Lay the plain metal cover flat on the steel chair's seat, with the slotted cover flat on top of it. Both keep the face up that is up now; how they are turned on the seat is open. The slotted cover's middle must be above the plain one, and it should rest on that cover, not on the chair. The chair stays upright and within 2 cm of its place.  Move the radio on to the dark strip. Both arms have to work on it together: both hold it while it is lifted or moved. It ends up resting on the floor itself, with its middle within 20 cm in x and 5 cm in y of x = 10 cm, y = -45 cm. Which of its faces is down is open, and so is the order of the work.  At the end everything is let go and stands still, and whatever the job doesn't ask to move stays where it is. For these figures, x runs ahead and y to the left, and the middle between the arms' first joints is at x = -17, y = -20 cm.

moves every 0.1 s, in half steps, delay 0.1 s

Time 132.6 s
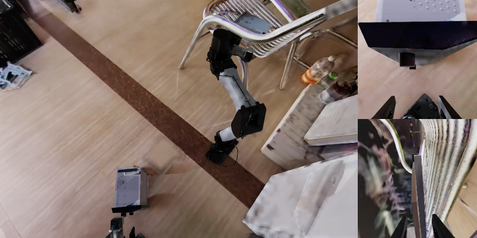C564 R575642424571501570495600503034 L453708229496581558600499507058

R504506500491506491500
R504506500491506491500
R504506500491506491500
R506506501491506491500
R504506500491506491500
R504506500491506491500
R504506500491506491500
R506506501491506491500
R506506501491506491500
R504506500491506491500
R500508498491506491500
R497510494491506491500
R491510485491506491500
R484510479491506491500
R477508470491508491500
R473506464491510491500
R472502457493510491500
R474498454495510492500
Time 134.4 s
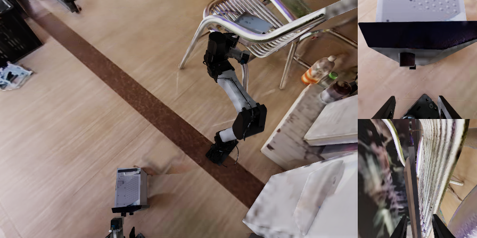C564 R570643421570502572496600501035 L453708229496581558600499507058

R487494461497512494500
R491492463499512494500
R491490463498512496500
R489488463500512496500
R495484463502512496500
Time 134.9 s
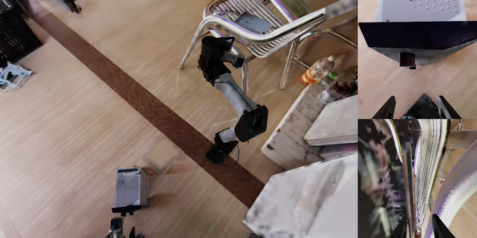C564 R563646417569504573499600496035 L453708229496581558600499508058

R501476464508514499500
R505462462514516503500
R511446463521518508500
R511438461525518510500
R512430459529518511500
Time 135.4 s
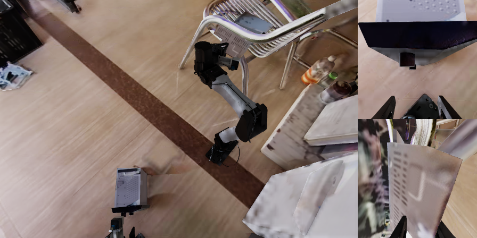C564 R560652416567507573506599485035 L453708229496581558600499507058

R515426461531518513500
R519426464533518513500
R525426466533520513500
R525426468533518515500
R525424468533518515500
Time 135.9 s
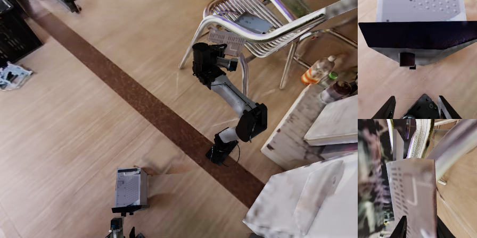C564 R558653415568507573507599484035 L453708229496581558600499508058

R525424468533518515500
R523426470533516515500
R520432474531514515500
R516448479527512514500
R509468491519508510500
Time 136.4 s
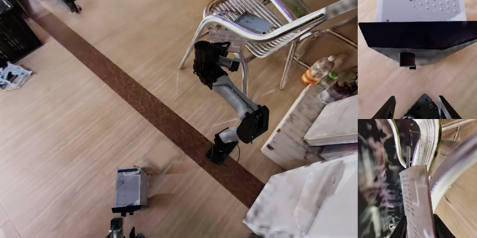C564 R561646411572503570504600492035 L453708229496581558600499508058

R500486500511502507500
R495498506506498505500
R495502506
R495504506
R495504506
